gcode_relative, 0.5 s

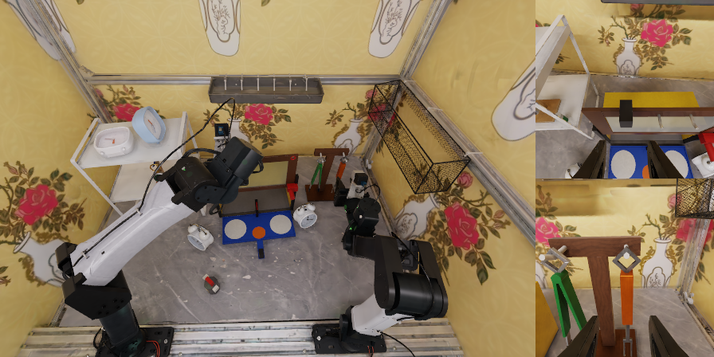R 441 -350 192, 100 2 0, 2 -100 -2, 44. L 363 33 361, 86 10 -50, 10 -99 -2, 39. Camera -63 -63 801, 65 -2 -76, -2 -100 1

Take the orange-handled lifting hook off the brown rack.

T1 G91 G1 X44.4 Y-2.3 Z11.9 A-1.2 B0.6 C-0.6 S44.6
T2 G91 G1 X0.0 Y0.0 Z0.0 A0.0 B0.0 C0.0 S40.2
